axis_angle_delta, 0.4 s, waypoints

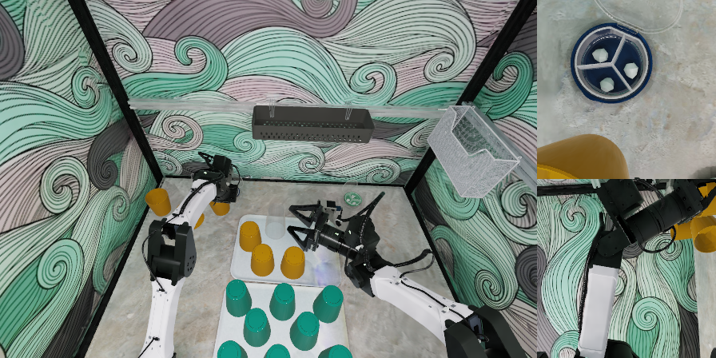R 360 -13 267, 47 88 -2, -2 -1 -100, 92. L 581 222 84, 47 -4 -88, -8 -100 1, 11. Camera -46 39 852, 69 3 -72, 5 -100 1

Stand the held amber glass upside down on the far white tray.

right position: 0.0 0.0 -0.1; rotation: -0.39 0.19 0.90 0.3; gripper: 9.2
left position: -3.9 -2.2 8.0; rotation: -1.00 -0.02 0.03 20.1; gripper: 0.0
